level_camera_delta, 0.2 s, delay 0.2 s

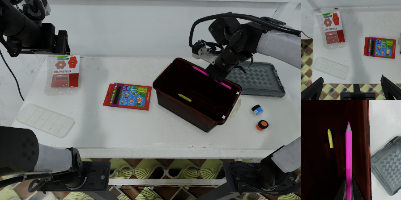R 234 484 451, -4 94 33, 65 -22 72, 8. L -273 333 399, 1 88 48, 100 1 -2, 92. Camera 654, 1 82 58, 100 -2 0

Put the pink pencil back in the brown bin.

R476605509505487493492 L500500500500500500500
